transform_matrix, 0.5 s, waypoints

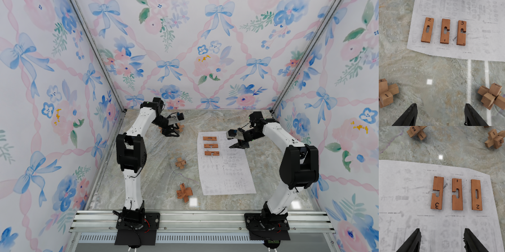R 363 -165 135, 8 69 -72, 99 5 16, 49. L 423 134 157, 1 -66 -75, -99 -9 6, 54. Camera -123 67 879, 63 0 -78, 0 -100 1
right matrix: -0.151 0.985 0.081 0.363 0.720 0.054 0.692 -0.165 0.677 0.163 -0.718 0.135; gripper: 0.049
left matrix: 0.106 -0.994 0.011 0.423 -0.742 -0.087 -0.665 0.134 0.662 0.062 -0.747 0.157; gripper: 0.054

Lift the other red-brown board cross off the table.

right gripper: 0.050
left matrix: 0.662 -0.749 0.035 0.273 -0.569 -0.532 -0.627 0.137 0.488 0.395 -0.778 0.149; gripper: 0.055
